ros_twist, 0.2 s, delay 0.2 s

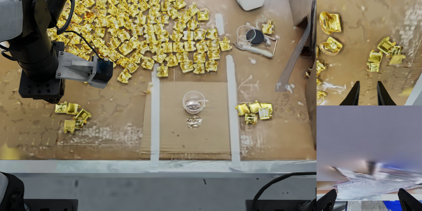R 105 -529 241, 83 -3 -56, -1 -100 4, 95. L 232 198 50, -1 1 -100, -100 0 1, 28. Camera -114 0 721, 43 1 -90, 1 -100 -1

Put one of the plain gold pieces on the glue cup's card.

right_twist: {linear: {x: 0.000, y: 0.000, z: 0.000}, angular: {x: 0.00, y: 0.00, z: 0.00}}
right_gripper: {position: 0.095}
left_twist: {linear: {x: -0.014, y: -0.007, z: -0.035}, angular: {x: -0.01, y: -0.03, z: -0.02}}
left_gripper: {position: 0.034}
